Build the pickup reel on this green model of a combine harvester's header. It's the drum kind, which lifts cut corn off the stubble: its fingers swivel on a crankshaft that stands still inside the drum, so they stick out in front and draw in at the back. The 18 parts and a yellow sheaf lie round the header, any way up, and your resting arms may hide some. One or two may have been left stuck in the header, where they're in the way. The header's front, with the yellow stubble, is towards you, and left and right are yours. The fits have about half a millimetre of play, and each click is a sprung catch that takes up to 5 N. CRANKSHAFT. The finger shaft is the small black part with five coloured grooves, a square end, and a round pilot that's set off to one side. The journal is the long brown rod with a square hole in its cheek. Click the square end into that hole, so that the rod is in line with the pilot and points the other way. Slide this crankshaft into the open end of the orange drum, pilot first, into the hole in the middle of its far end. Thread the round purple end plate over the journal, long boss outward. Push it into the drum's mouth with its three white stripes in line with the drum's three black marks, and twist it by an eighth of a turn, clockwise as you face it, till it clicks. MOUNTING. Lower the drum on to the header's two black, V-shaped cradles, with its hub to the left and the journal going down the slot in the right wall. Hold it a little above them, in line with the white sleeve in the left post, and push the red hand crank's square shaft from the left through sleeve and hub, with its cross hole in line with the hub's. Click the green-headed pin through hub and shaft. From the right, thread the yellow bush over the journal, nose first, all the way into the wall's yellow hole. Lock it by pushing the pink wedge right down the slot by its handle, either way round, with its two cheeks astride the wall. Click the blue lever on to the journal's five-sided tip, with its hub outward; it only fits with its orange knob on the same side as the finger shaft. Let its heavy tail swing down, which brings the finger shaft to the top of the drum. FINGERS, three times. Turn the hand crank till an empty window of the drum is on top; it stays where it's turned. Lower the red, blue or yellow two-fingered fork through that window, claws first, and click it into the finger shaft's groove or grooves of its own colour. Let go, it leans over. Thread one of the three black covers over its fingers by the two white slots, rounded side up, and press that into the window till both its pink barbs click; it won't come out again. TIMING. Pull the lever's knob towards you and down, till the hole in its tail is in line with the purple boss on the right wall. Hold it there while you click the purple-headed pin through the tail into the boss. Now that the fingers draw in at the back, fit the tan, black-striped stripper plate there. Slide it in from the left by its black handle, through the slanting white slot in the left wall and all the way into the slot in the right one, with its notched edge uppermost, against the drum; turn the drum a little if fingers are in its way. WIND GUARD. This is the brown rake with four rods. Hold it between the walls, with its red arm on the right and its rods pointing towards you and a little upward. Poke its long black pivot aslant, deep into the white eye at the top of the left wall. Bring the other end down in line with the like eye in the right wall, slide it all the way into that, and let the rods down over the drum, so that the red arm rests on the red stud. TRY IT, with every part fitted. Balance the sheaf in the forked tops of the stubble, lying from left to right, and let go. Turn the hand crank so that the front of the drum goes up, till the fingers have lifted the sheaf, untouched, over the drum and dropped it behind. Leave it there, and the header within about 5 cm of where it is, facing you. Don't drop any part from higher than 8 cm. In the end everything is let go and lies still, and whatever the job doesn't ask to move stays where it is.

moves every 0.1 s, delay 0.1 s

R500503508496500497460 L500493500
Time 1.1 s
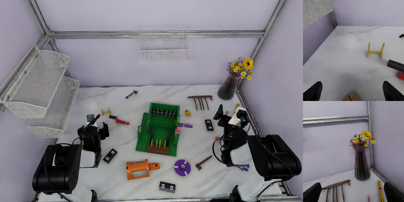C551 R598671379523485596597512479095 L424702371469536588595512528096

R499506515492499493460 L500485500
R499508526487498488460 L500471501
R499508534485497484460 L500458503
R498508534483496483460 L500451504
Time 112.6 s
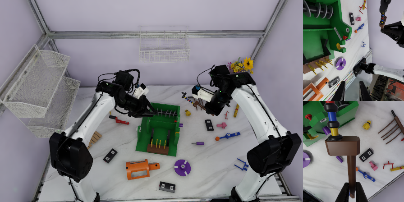C551 R568668368493598518559489580009 L504658357578563501562423483022

R532539496489490487491
R525548496489492490491
R518552497491495492491
R512554496493496494491
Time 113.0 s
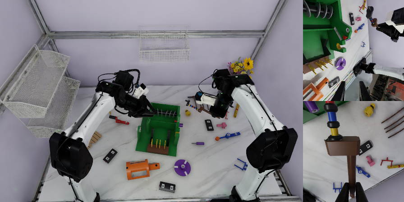C551 R576680367501600509551491586009 L504658357578563501562423483022

R508540497495498496491
R507539496497499497491
R506541494497500498491
R506549489496501498491
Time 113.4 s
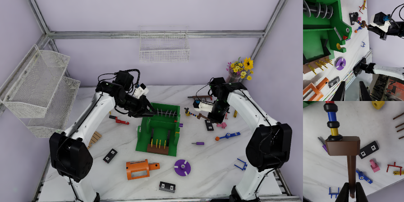C551 R576692367503600507548493587009 L504658357578563501562423483022

R506536490497501498491
R506535490498501498491
R506535488
R506536485497501498491
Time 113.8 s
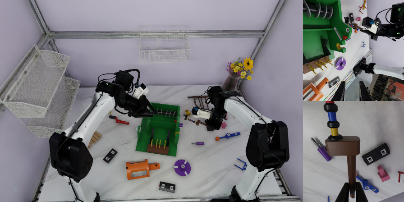C551 R577704365503600505548494588009 L504658357578563501562423483022

R506532485497501498491
R506526490
R506525490
R506524490497501498491
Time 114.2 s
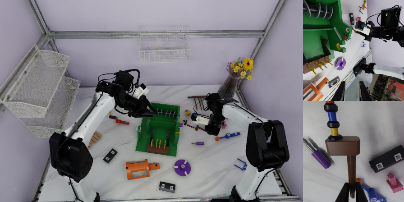C551 R577712363503600505548494588009 L504658357578563501562423484022

R505521491497501498491
R505520491496501498491
R506519488495501498491
R506519487495501498491
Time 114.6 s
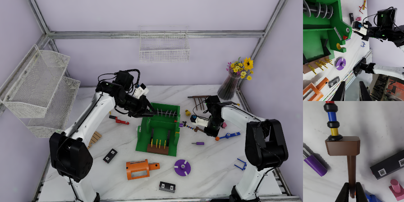C551 R577715364503600507548493588009 L504658357578563501562423484022

R506519486495501498491
R506519486495502498491
R506517486495502498491
R506513486494502498491
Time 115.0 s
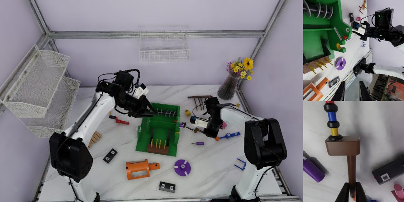C551 R577718364503600507547493588009 L504658357578563501562423484022

R506511486494501498491
R506510486494501498491
R506509486495502498491
R506508486495502498491
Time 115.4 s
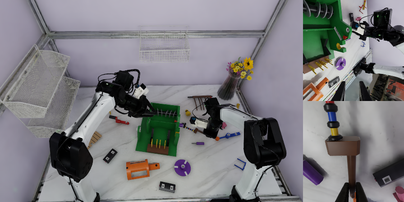C551 R577719364503600506547493588009 L504658357578563501562423484022

R505508487495501498491
R504505490496501498491
R502503493497501499491
R501502494
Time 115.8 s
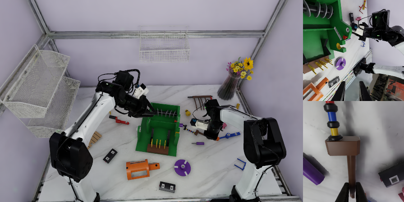C551 R579720362504600504548495588009 L504658357578563501562423484022

R501501496
R500500498
hold
hold
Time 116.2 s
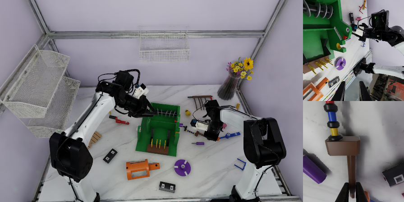C551 R579721361505600502548496588009 L504658357578563501562423484022

hold
hold
L504507495502503503519
L507514491504506507519
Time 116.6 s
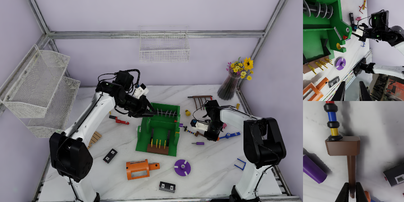C551 R579721360505600502548496587009 L504658357578563500562423484030

L510524484507511511511
L512531479510514515500
L510536478512516518500
L506536479514517519500
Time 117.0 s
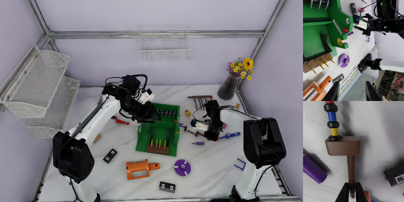C551 R579721360505600502548496587009 L509666350571570493566431472041

L503534481515518519500
L501533481515518518500
L499532481515519518500
L497531481514520518500
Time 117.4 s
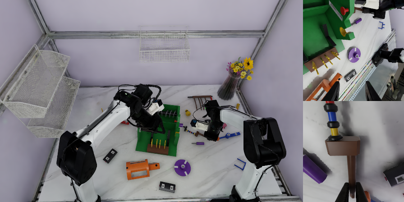C551 R579721360505600502548496587009 L511675342559580489569443455041

L495528483515520517500
L494527483514520517500
L492527483514521517500
L492524484514521517500
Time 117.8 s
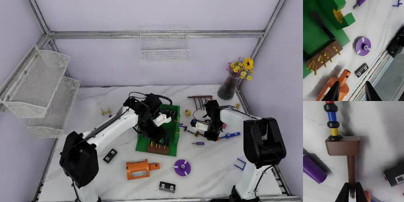C551 R579721360505600502548496587009 L512684334542590487563461433041

L490523485514522517500
L489522485513522517500
L487521486513522516500
L486520486513522516500
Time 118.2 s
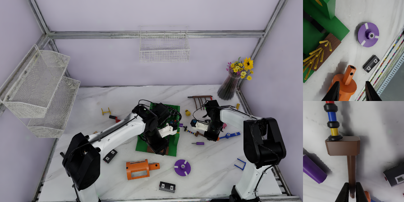C551 R579721360505600502548496587009 L512690327529595488552474419041

L486518488512523516500
L486516489513523516500
L487514491512523515500
L485515491511521515500
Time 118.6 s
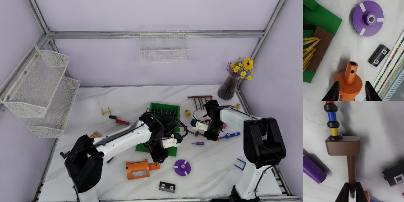C551 R579721361505600502548496587009 L509696321513599493532489406041

L487510496509516512500
L489510500508511510500
L490510502506508508500
L492511502505507507500
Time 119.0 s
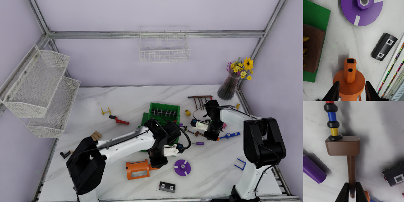C551 R579721361505600502548496587009 L507699318504600497520496402041

L494511503505506505500
L497510504505504504500
L497511504504503503500
L498511505504502502500
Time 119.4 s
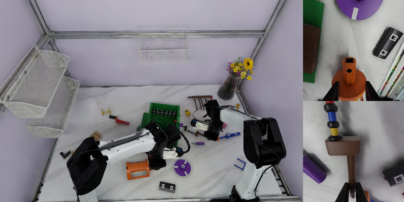C551 R579721361505600502548496587009 L506702317502600498517497401041

L499509505504502502500
L499506505503502502500
L500503506503502502500
L499502505503501503500
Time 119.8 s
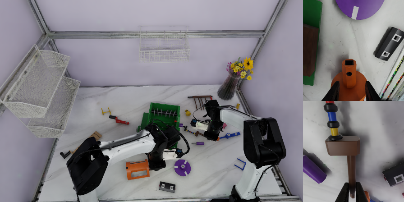C551 R579721361505600502548496587009 L506704317502600498516498401041

L498502505503501503500
L498503505503501503500
L499502504503501503500
L500502502
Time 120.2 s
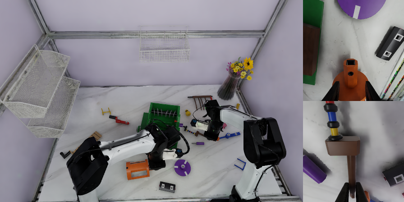C551 R579721361505600502548496587009 L506704318501600500515500401041

L500502501
L501502501
L501502501
hold
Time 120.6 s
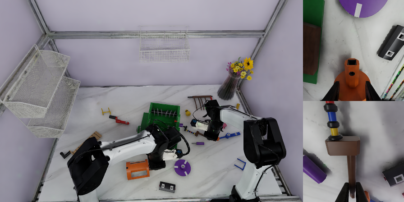C551 R579721361505600502548496587009 L505704318499600501515501401041

hold
L501498501
hold
hold
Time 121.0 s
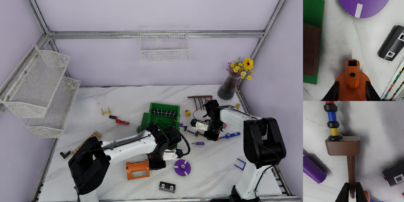C551 R579721361505600502548496587009 L506704319499600501515501401041

hold
R500502499
R500504498
R500505497499499500491
R501507496
R501508495
R500509494
R500508494
R501508493
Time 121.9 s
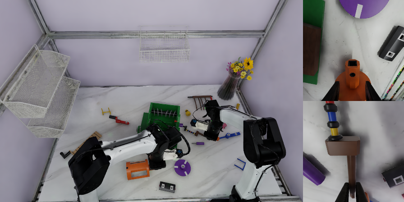C551 R579721361505600502548496587009 L506704319499600501515501401041

R501507494
R501507494
R500507493
R501507493
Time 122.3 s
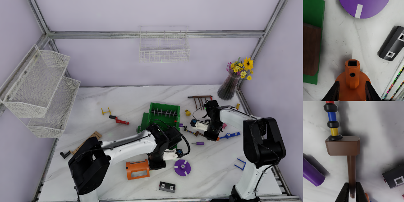C551 R579722361505600503548496587009 L506704319499600501515501401041

R500505494
R501504496
R500504495
R500502498499500500517
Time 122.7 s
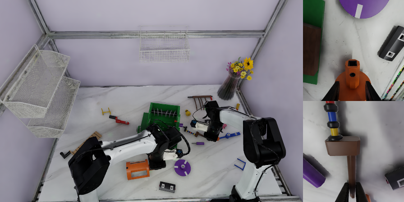C551 R579722360504600502548496588009 L506704319499600501515501401041

R500499501500500500517
R500497501500500500514
R500494501
R499490501
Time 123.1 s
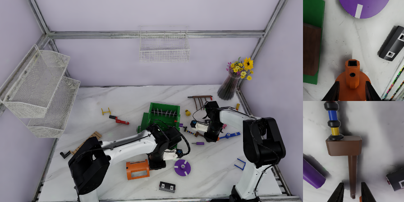C551 R579722360504600502548496588025 L506704319499600501515501401041

R499486501
R499486501502500504500
R499486503505500507500
R499486504509500514500
R499485504513500519500
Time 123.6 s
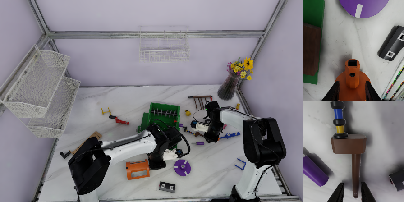C551 R579722359501600501548498588025 L506704319499600501515501401041

R498485505515499523500
R494485509517498525500
R492485511518497526500
R491484511518496526500
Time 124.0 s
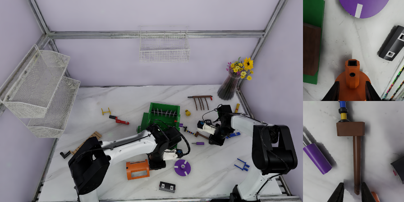C551 R580722357481598510551501586025 L506704319499600501515501401041

R491483511519496526500
R491481512520496526500
R491481511520496527500
R491480511520496527500
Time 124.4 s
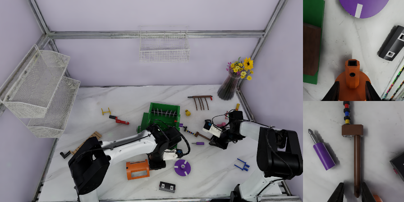C551 R580722356458589520551504586025 L506704319499600501515501401041

R491480511518496523500
R491482510516496519500
R492485509512496513500
R494489507508497509500
